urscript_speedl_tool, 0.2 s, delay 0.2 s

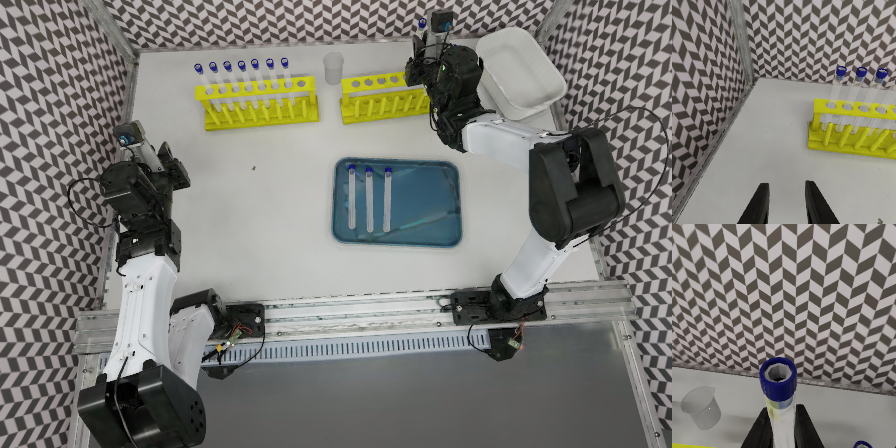R 176 614 595, -22 14 96, 97 0 23, 15. L -345 638 350, -23 34 91, 97 0 24, 25. Camera 836, 0 95 30, 100 0 0

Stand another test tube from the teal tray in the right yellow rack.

speedl(in_tool([-0.088, -0.001, 0.016, 0.00, 0.00, 0.00]), a=5) # right
rq_move(255) # right
speedl(in_tool([0.000, 0.000, 0.000, 0.00, 0.00, 0.00]), a=5) # left
rq_move(186) # left
